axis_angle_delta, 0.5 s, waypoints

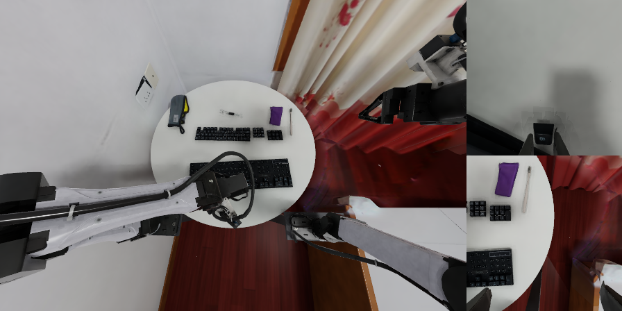R 273 -352 315, 46 2 -89, 2 -100 -1, 92. L 95 61 27, 0 -1 -100, -67 74 -1, 15. Camera 54 -3 573, 38 2 -92, 3 -100 -1

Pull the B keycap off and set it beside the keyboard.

right position: 0.0 0.0 0.0; rotation: 0.16 -0.79 -0.59 0.1
left position: -0.1 0.3 -0.5; rotation: 0.83 0.47 -0.30 1.1; gripper: 3.8
